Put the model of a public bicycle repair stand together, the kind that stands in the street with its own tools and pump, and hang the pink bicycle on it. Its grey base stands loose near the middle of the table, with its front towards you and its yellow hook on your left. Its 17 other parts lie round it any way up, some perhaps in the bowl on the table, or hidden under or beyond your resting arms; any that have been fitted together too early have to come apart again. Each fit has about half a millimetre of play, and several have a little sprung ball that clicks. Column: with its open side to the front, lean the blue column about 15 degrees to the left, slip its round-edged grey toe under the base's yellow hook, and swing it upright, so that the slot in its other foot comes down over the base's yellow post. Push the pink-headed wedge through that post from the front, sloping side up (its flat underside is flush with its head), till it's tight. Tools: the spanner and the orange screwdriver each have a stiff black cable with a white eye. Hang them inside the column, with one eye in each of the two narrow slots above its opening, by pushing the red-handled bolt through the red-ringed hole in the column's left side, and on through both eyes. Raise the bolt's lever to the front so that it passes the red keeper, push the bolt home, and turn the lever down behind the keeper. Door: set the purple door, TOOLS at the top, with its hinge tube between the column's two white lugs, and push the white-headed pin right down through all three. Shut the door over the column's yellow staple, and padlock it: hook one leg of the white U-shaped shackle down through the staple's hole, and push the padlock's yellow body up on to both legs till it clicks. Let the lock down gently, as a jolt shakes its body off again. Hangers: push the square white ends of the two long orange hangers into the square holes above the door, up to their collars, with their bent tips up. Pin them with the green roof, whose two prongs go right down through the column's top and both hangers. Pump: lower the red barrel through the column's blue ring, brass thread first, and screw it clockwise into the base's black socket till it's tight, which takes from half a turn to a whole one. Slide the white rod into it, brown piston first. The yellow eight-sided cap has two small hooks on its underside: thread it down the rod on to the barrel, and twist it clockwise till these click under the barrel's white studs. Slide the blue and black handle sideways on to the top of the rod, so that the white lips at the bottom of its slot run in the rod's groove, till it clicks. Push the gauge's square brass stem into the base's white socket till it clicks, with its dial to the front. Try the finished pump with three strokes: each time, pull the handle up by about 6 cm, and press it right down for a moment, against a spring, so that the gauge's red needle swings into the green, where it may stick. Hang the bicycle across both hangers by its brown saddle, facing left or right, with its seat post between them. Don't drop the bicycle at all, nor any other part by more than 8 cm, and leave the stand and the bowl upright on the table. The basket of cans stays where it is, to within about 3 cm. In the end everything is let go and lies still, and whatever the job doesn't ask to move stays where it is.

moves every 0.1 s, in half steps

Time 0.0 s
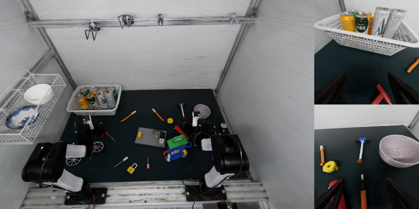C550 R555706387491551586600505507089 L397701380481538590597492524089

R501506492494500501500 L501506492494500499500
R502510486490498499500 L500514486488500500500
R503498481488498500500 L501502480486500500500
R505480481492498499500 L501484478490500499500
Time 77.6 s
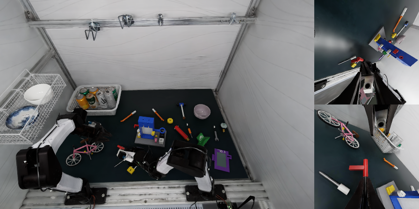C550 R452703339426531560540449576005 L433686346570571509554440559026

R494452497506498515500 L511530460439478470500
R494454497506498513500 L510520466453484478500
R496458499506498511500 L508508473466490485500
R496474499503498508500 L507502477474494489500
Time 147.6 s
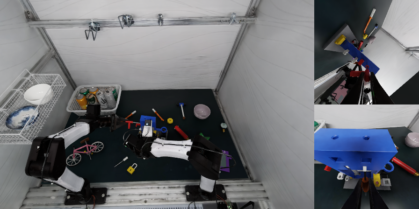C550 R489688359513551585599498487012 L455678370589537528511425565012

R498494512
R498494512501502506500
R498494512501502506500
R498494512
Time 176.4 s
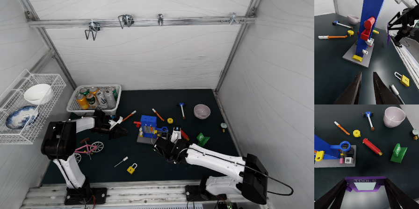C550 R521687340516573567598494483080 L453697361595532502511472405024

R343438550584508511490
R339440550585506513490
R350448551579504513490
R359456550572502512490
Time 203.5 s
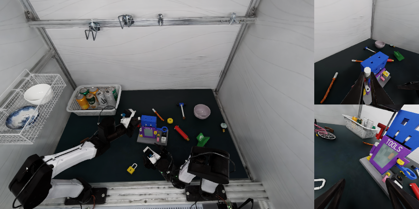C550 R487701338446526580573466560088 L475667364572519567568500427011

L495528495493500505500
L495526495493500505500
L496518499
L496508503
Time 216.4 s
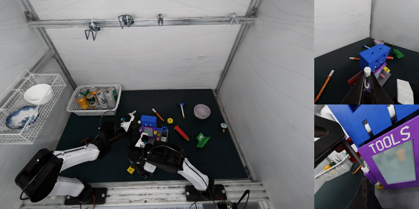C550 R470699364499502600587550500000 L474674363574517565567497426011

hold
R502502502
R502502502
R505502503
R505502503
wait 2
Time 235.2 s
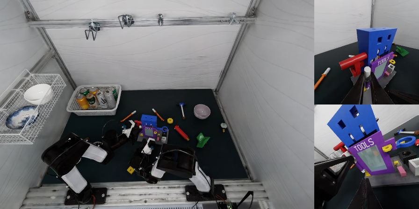C550 R479699353499511599587550496000 L474688364574509567567499426011

L502492500504500497514
L500492502504500497507
L500492500
L500476502509500495500
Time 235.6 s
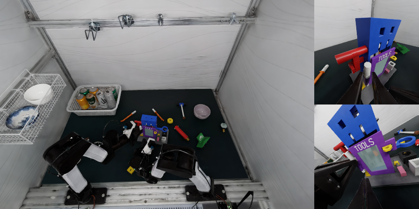C550 R479699353499511599587550496000 L474691364574513566567498426018

L502466502511500494500
L500466502511500494500
L502466502511500494500
L500468502511500494500
L500468502511500494500
L495468497511500494500
L493470491509502495500
L481480480506502497500
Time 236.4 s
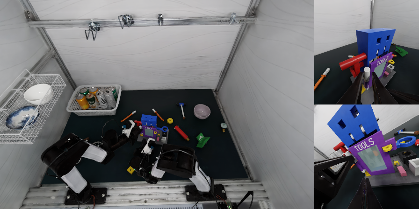C550 R479699353499511599587550496000 L474687364575508566566499425018

L470496474
L468504476498498502500
L473506481
L484508490
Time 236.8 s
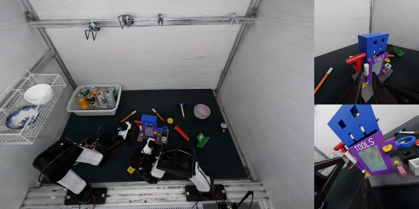C550 R479699353499511599587550496000 L471684360575506566566500425018

L487514494
L492518497
L492520497497498505500
L492520497497498505500
L492518497497498505500
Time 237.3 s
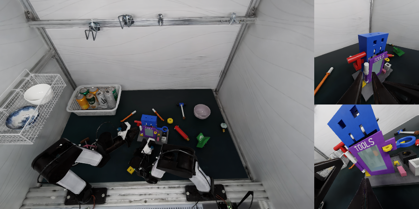C550 R479699353499511599587550496000 L470685360575507566566500425018

L494514499
L496510501
L498508500
L498508500
L500506502
L500506502
L500506502
L500506502
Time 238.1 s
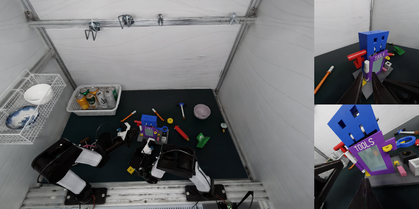C550 R479699353499511599587550496000 L470686359574508566566500425018

L500506502
hold
hold
hold
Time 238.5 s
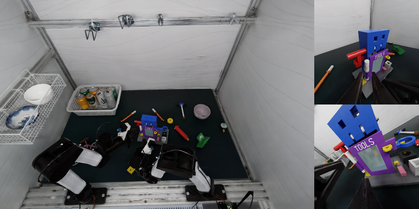C550 R479699353499511599587550496000 L470686359574508566566500425018

hold
R506512503494498489500
R511524507489494477500 L500498502500498498500
R522526511484492470500
R532520514482492468500
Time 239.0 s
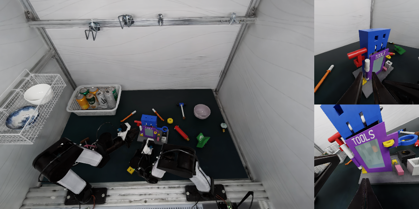C550 R480703353497516599592539496000 L469687360574509567567500426018

R541504521482494472500 L500496500
R543496522480494474500 L500496500
R539492521483494480500 L500496500
R535492517486496484500 L502496500
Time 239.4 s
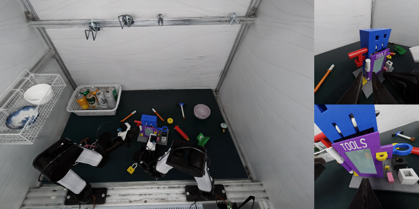C550 R486703357498524597596528495000 L469687360574509567567500426018

R522492511490496489500 L500508498496500503500
R513492508493496493500 L496522499491498505500
R510492511495496497500 L493544493480496515500
R510490517 L492564485469496522500
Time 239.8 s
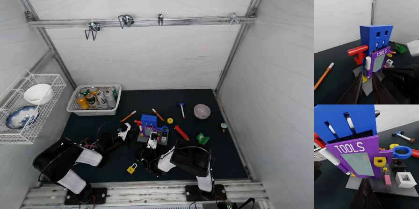C550 R488703358497528596597525496000 L469688360573511567568499426018

R513490522 L486568472460494530500
R514488526 L484562458456494534500
R511488523502500502500 L483544448455492539531
R509486519 L480538444453492543531
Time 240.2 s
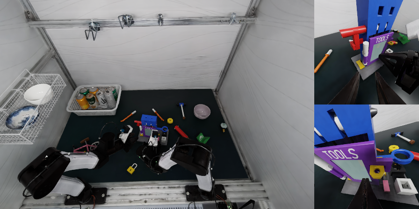C550 R490703361498529596597523495000 L467695354567535565571496430041

R506488511503502504500 L477534438450490547516
R507490507 L470538431445488552500
R508492499502502502500 L465540420437486557500
R505494491502502500500 L458536413433486560500
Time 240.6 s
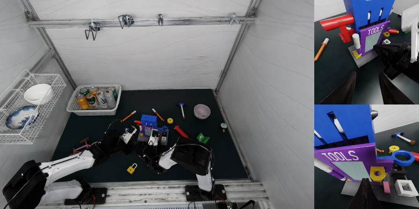C550 R490703362498529596597523495000 L468694347556560557574495433048

R505490475501498496500 L455528405432484562500
R507488461501496492500 L454522399430484564500
R514476440500486486536 L460526397427486569500
R519462431502478484536 L464532396425486571500
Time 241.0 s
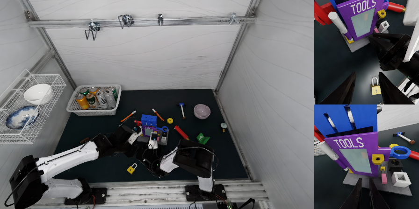C550 R490703355493531595598517502025 L469694336536586537577495437048

R535452431505470477521 L468542401429486568500
R541452434504466473500 L475546409434488564500
R549456443504464471500 L476550425445490554500
R548456451506464473500 L479552436454492545500
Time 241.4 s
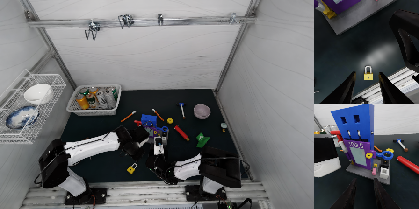C550 R497695345481530593598507518035 L471702328510599512581499441048

R541460462507468479500 L475542447466494533500
R534466469508472483500 L476530457475496524500
R521474477505480489500 L477514465482498517500
R513480480503484494500 L478506471488498514500
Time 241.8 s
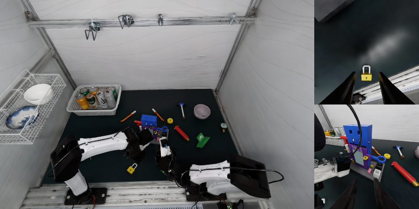C550 R502688341471528592596502529035 L471707324501600503582501443048

R506492487501490496500 L478502475489500512500
R503502492501492496500 L478500475489500512500
R501506494501496496500 L479500477489500512500
R499502496 L479500477489500512500
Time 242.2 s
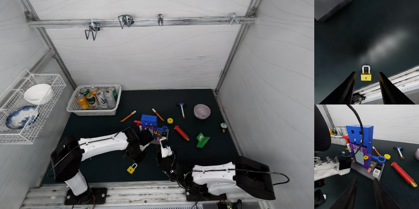C550 R503688340469528591595500532035 L471708324501600503582501443048

R499498496 L477500477489500512500
L479500477489500512500
L481498478491502509500
R500496498 L486498484493502507500
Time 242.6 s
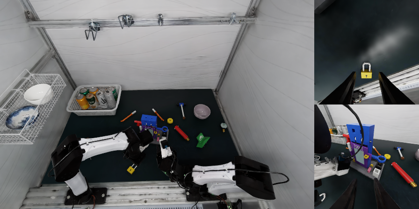C550 R503689339469528591595498533035 L469708322498600500582502443048

R500494500 L490498489497500505500
R500494500 L495498497
R500496500
hold
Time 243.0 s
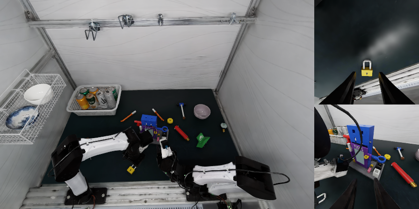C550 R503688339469528591594499533035 L468708321496600498582502443048

hold
hold
hold
hold
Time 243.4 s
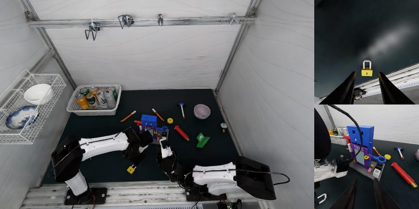C550 R503688339469527591594500533035 L468708321496600498582502443049

L509512509501500496500
L514524514503498492500
L507542509501498494500
L496556501498498498500
L487558492
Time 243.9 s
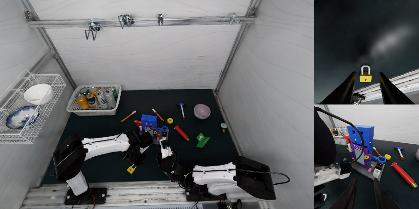C550 R503688339469527591594500533035 L469713321497600498582501443049

L487548494496498503500
L492532497
L494522499
L494516499
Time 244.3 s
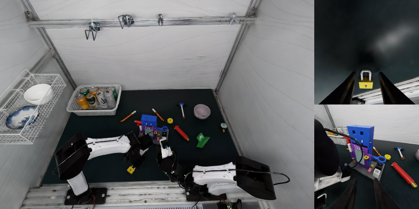C550 R503688339469527591594500533035 L468716321497600498582501443049

L492514499
L492512499
L492512497
L490512497
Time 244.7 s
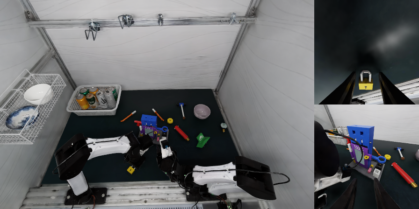C550 R503688339469527591594500533035 L468717321497600498582501443049

L492510497
L496504501498498502495
L498502502498500500495
L500500500498500500491
